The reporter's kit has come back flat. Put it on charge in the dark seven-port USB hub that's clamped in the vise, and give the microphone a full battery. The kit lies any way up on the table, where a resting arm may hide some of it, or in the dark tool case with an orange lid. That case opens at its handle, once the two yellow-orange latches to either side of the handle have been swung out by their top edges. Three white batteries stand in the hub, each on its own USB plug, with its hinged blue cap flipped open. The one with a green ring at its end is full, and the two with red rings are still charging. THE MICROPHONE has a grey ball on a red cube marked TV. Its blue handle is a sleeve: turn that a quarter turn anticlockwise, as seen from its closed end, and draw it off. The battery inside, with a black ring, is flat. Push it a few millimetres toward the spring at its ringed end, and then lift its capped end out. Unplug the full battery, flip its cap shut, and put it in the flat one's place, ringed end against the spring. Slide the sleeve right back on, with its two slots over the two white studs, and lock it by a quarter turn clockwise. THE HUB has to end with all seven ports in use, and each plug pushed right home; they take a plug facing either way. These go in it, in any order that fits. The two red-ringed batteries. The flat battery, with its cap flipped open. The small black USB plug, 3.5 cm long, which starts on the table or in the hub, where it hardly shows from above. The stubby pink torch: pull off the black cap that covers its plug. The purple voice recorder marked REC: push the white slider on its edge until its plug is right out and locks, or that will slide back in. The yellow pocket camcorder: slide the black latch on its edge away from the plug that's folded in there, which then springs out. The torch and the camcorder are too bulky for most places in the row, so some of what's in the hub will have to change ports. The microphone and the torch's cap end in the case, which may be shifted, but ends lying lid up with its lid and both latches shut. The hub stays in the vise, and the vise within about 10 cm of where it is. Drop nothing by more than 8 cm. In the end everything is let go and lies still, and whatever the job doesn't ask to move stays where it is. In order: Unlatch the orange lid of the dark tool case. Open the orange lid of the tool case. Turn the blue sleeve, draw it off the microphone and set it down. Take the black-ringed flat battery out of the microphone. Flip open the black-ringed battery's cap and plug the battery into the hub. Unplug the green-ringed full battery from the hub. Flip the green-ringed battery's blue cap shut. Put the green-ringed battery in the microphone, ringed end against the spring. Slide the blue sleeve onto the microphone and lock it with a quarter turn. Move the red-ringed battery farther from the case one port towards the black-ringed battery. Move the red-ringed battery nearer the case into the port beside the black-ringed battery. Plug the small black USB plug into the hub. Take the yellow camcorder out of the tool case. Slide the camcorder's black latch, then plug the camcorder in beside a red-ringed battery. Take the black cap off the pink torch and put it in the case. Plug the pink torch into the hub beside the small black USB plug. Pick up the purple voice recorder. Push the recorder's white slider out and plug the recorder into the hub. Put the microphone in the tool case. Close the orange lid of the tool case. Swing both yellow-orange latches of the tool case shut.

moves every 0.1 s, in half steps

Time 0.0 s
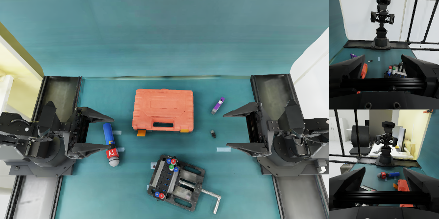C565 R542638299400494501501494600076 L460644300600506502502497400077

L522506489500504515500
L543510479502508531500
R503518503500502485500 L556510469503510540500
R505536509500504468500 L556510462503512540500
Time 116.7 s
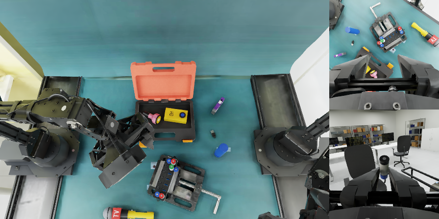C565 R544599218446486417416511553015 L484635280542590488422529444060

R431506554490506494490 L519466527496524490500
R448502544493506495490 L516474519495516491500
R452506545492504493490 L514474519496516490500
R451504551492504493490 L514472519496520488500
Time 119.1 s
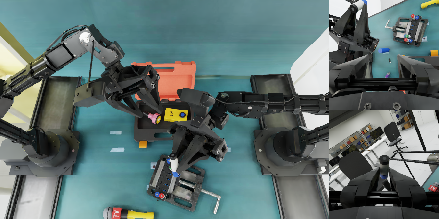C565 R504619272437498422434555552015 L489620302555572457423564509060

R484504582492500488490 L506478522498516478500
R488494566494502493490 L506480517498510484500
R492496563492500493490 L506482517497510481500
R493502564490494487490 L507484516498516478500
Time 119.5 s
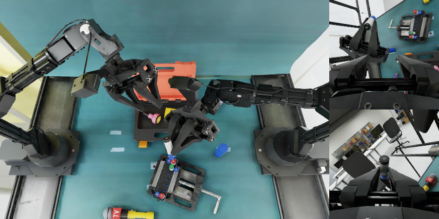C565 R502624283439501421440564547015 L490618305557567452432571518060

R493508577489494485490 L506484522499516476500
R492514579489490480490 L505498524498518473500
R495514567489486480490 L504502521497518471500
R496508548493488486490 L507504516494512478500
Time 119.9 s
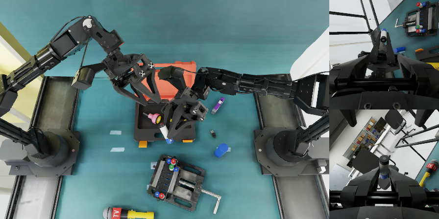C565 R500631294446505416449578537015 L490618309560559446447580528060

R497498529496492494490 L503512503491506485500
R498490514496492499490 L502518490490504492500
R500488511497494501490 L499520487490502494500
R500486511497496501490 L497510486492502493500
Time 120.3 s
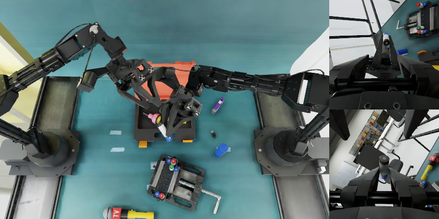C565 R499634296452506412453582532015 L490624309560555441451583528060

R500482511499498504490 L499508487491500494500
R500480511499498504490 L498504488493500495500
R500480511499498504490 L498502488493500495500
R499478513 L498500488493500495500
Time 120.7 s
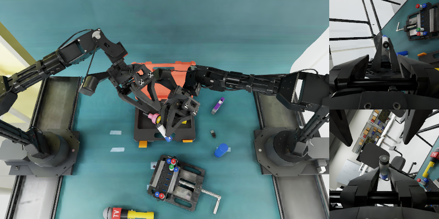C565 R499636297456507411454584529015 L490627308560553439453584527060

R500478511499500504490 L500500489493500495500
R500476511 L500498489496500494500
R500474511499502508490 L499492491495498496500
R502472512501502509490 L499488491495498496500
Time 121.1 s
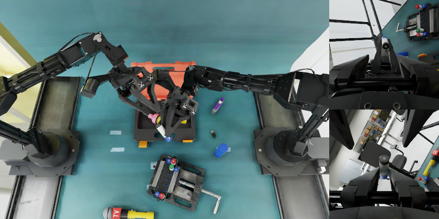C565 R499637297458507410456585527015 L490628307560552439454585527060

R502472512501504509490 L501486492495498496500
R501470509500504511490 L500486494
R501470509501504509490 L500486494
R501472507501504509490 L500488494
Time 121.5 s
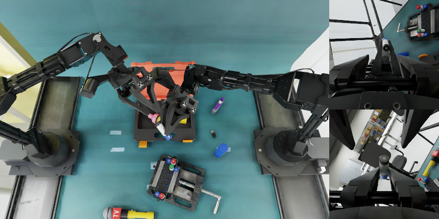C565 R498636298457506410455585527015 L490628307560551439454585526061

R503478503501502507490 L500490494
R504482500502502505490 L501494496
R503486499 L499496497
R503492499
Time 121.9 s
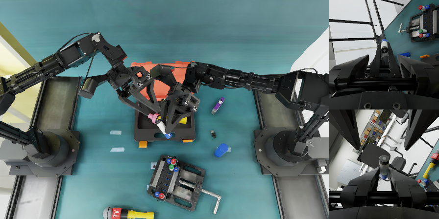C565 R499633298456506411453584529015 L490627306561550438455586525061

hold
hold
hold
hold
L509510489500500500473
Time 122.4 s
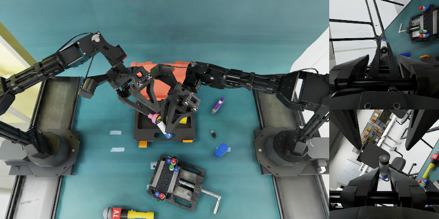C565 R499633298455506411453583529015 L490627306561550438455586524055

L518516481500500500473
L521522476500502500484
L513518484
L514520493
